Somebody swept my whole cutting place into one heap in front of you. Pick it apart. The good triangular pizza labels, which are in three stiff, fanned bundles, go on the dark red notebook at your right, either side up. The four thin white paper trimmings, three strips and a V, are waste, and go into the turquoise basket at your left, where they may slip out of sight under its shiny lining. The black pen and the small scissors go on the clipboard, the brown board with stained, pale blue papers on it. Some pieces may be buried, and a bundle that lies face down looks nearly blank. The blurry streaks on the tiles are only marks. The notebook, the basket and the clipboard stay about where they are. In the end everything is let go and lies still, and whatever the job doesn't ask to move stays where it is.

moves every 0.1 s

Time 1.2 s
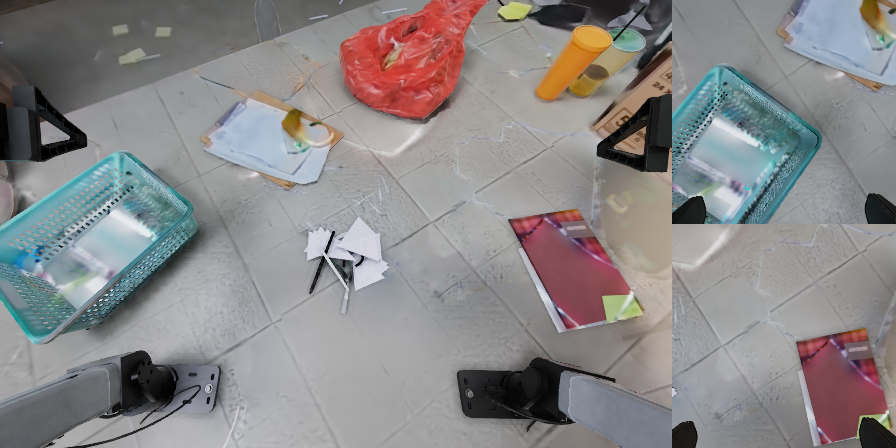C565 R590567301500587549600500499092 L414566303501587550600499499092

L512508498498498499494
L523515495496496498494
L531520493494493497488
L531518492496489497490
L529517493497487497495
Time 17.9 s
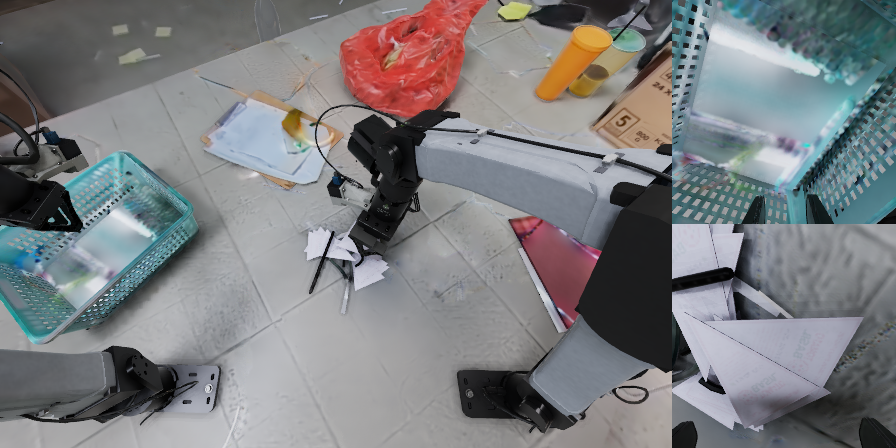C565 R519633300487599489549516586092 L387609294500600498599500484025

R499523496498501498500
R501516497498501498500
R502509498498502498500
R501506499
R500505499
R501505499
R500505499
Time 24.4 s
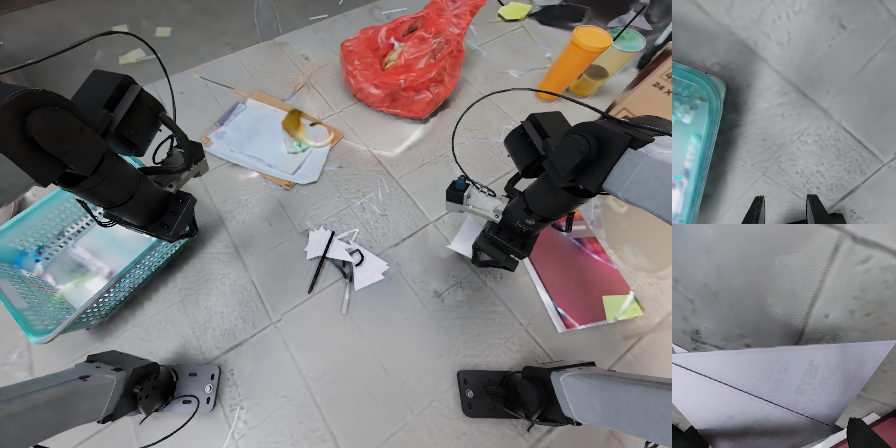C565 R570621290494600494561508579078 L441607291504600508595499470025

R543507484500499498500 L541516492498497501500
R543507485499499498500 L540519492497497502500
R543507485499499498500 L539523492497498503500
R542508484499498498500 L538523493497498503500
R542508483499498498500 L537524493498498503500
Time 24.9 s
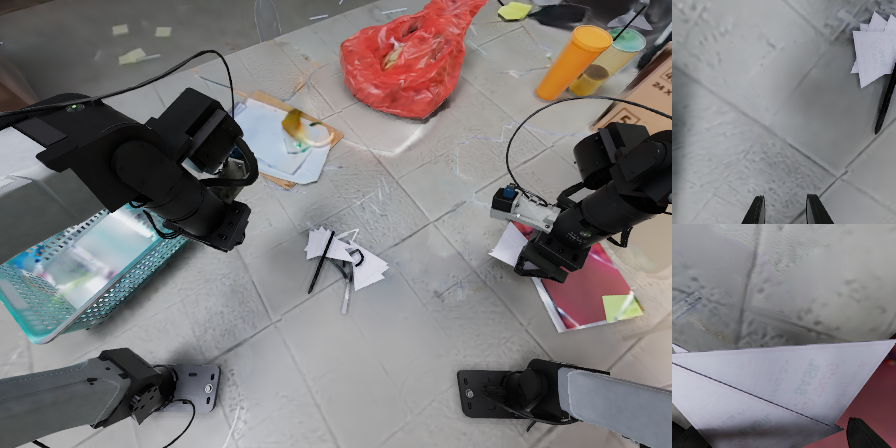C565 R588621286496600496565506576078 L460610289507599509594496466025

R542507484499498498500 L537524494498498504500
R541507485500498498500 L536524495499498504500
R541508486 L537523496500498504500
R540508486500498499500 L538520498501498504500
R540508486 L539518499502499504500
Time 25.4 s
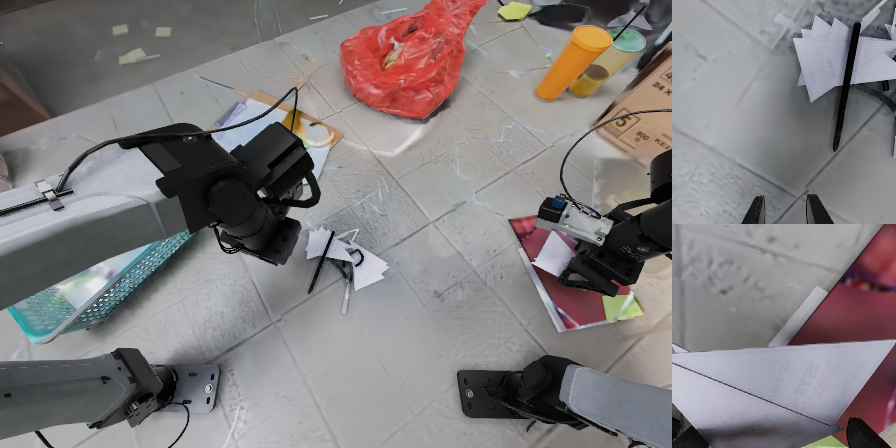C565 R606621281499600499567502574078 L476616287507599508593497464025

R540509487499498500500 L537523500502498503500
R541509490499498499500 L535528500502498503500
R542507493500498499500 L532530500502498504500
R541514493 L523530500502499504500
R539522493 L514528500502498504500
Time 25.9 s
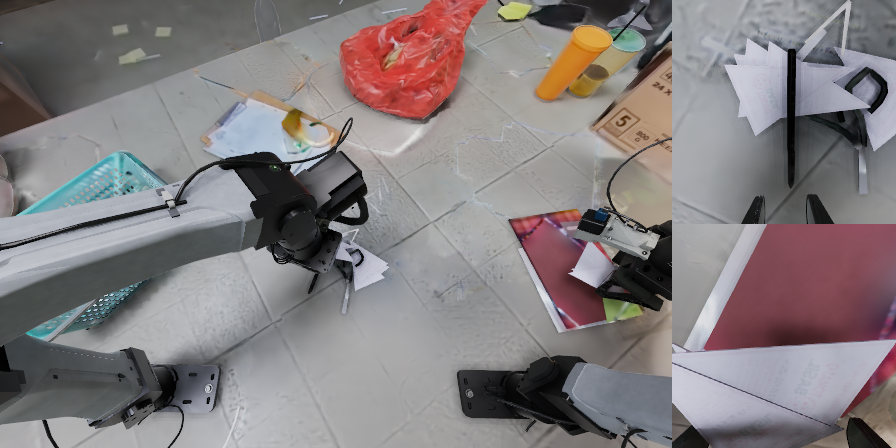C565 R623624277501600499569500572078 L490625287508599509593496463025

R535526492499497501500 L506527500501498504500
R525529493499497501500 L500523498500499505500
R517531495499497501500 L496521496499499506500
R507529495498498502500 L494518495499500506500
R498529491497499504500 L494518495499500506500
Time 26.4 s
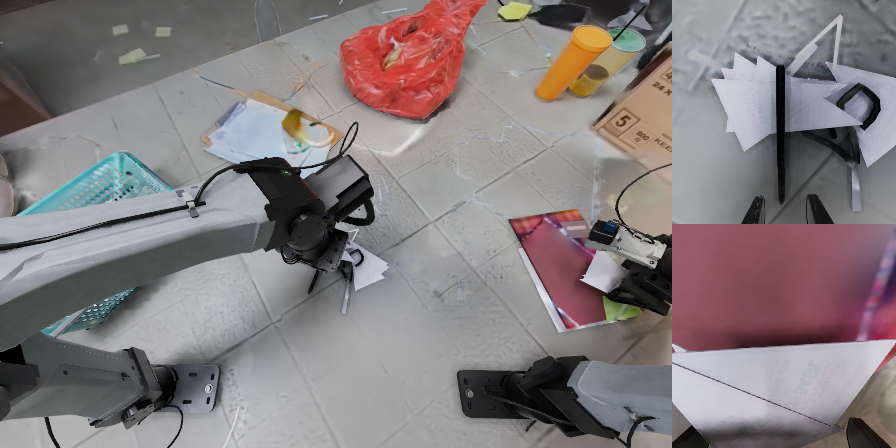C565 R633632277503600502567497574078 L492627288509599511593496464025

R494524490496500504500 L494517495499500506500
R494520491497500504500 L494517495499500506500
R494517492497500504515 L494515495500500505500
R494516492497501504515 L496509497500500503500
R494514491497501504508 L498503499
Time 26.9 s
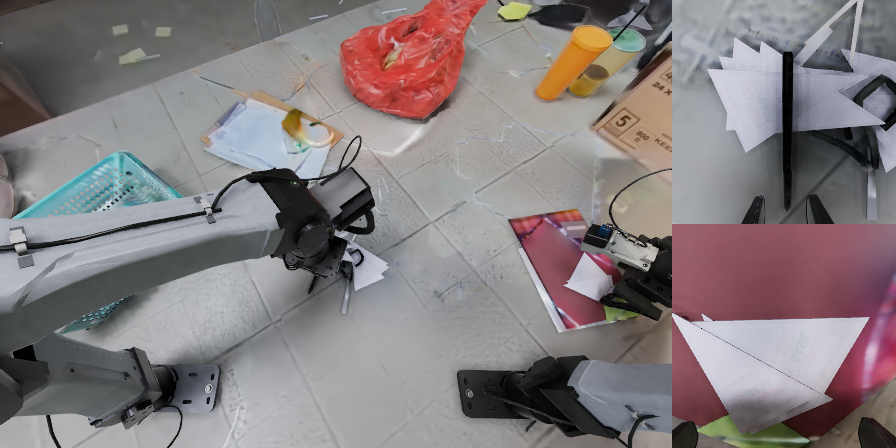C565 R633634277503600501566497575092 L491631286504599510593500464025

R494513491497501504500
R494501491497501504500
R494491492497501504500
R496489494498501503500
R503484500
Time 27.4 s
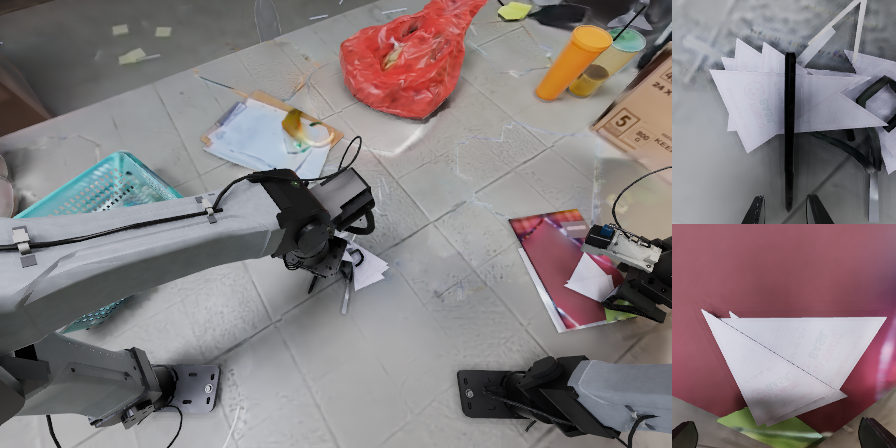C565 R632632275499600498566502575092 L491631287504599510593500464025

R503483500
R503482500
R503484500
R502487499
R502489499
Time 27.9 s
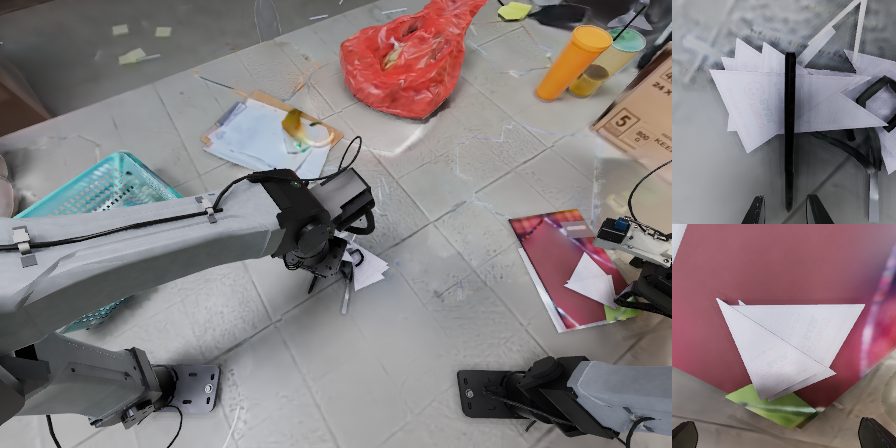C565 R632626275499600498566502575092 L491631287504599510593500464025

R502490499
R502490499
R502490499
R502493499
R502495499
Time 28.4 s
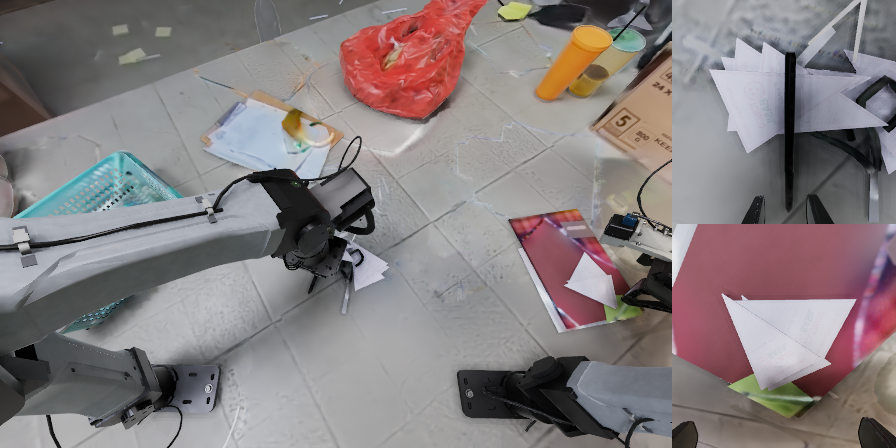C565 R632623276500600498566501575092 L491631287504599510593500464025

R502497499
R502498499
R502498499
R501499498
R501499499
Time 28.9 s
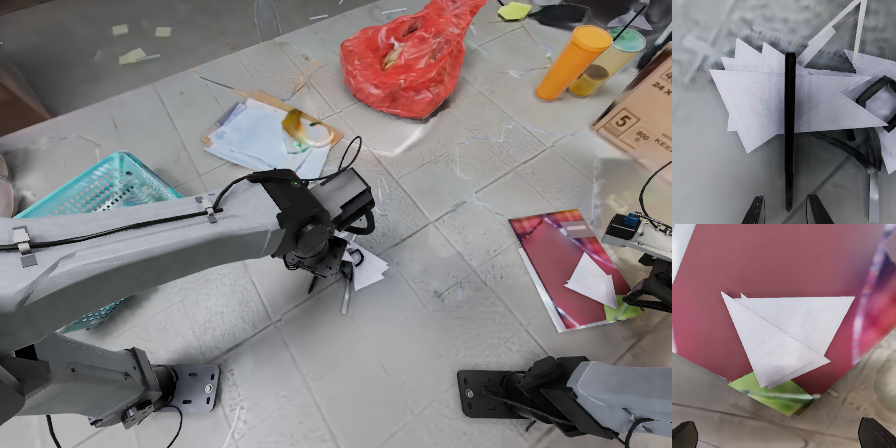C565 R632623275500600499567501574092 L491631287504599510593500464025

hold
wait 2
L501508499
L501515498
L500522497500499501500
L497526496
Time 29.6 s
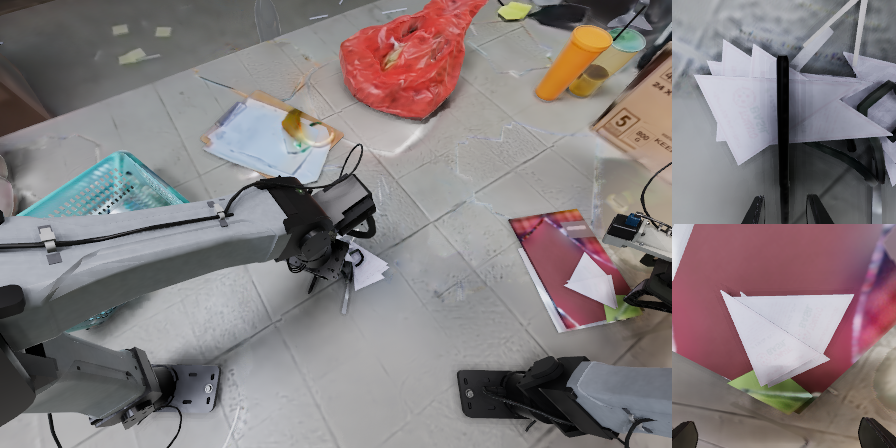C565 R632623275500600499567501574092 L492635286504599510593500464025

L497521497
L496516498
L497510499
L497508499
L497507499
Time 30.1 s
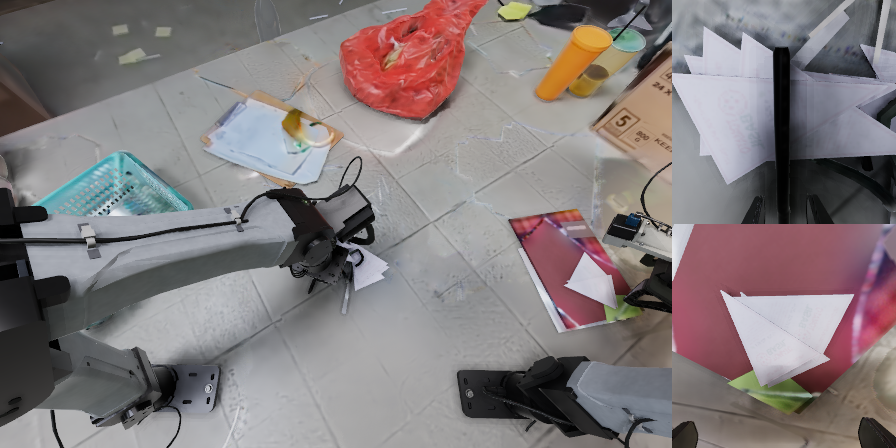C565 R632623275500600499567501574092 L492640286504599510593500464025

L497505500
L497505500500500501495
L497504500500500501495
L497503500500500501494
L497503500500500500494
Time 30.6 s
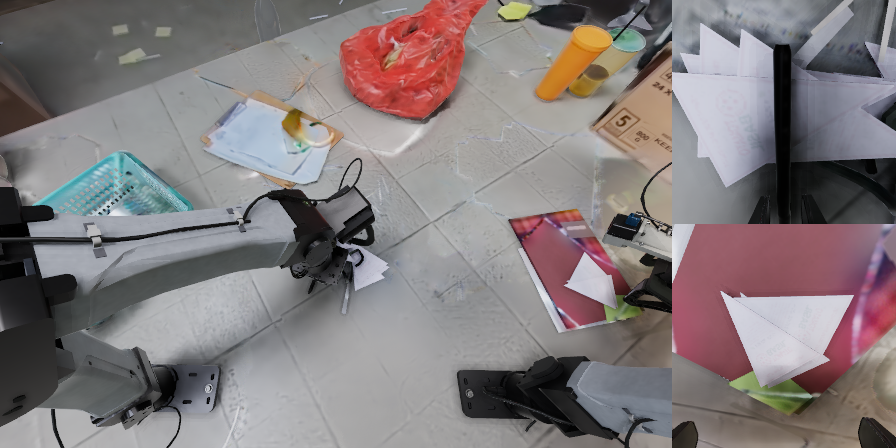C565 R632623275500600499567501574092 L492640286503599510593500464018

L497503500500500500494
L498501500500500500494
L499500501500500500495
L500499501501500500495
L500499501500500500495
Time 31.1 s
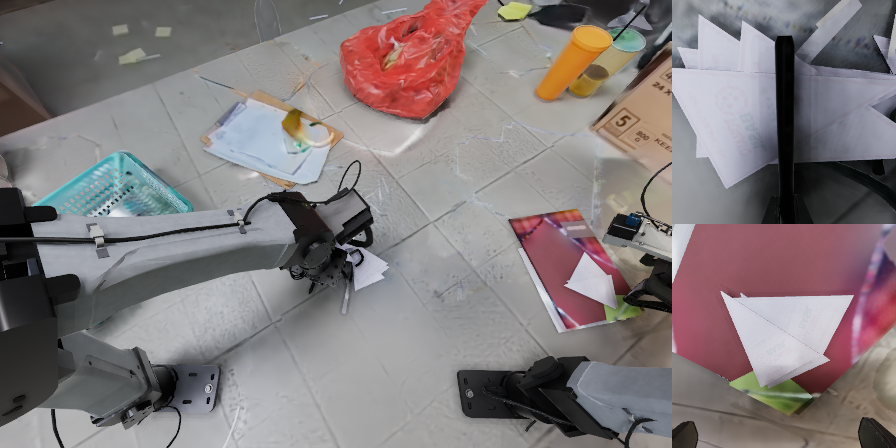C565 R632623275500600499567501574092 L491641285503600509593501464008

L500499501500500500495
L500499501500500500495
L501499500500500500495
L501499500500500500495
L500494501501500500507
L500489501
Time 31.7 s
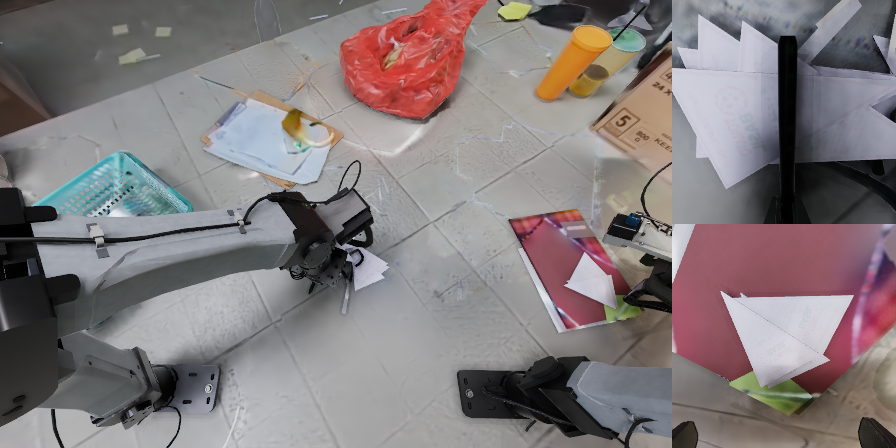C565 R632623275500600499567501574092 L491641285503600509593501464007

L501479501
L503469503
L508450507503500496500
L510435508504500495500
L511447509505500494500
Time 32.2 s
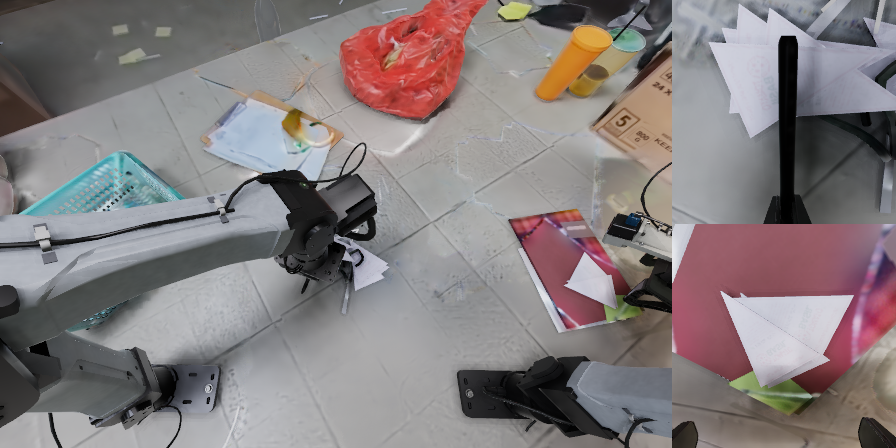C565 R632623275500600499567501574092 L489630284499600506593503464007

L511467508505500493500
L505484504503500496500
L502488502502500498500
L503488502502500498500
L503488503502500497500
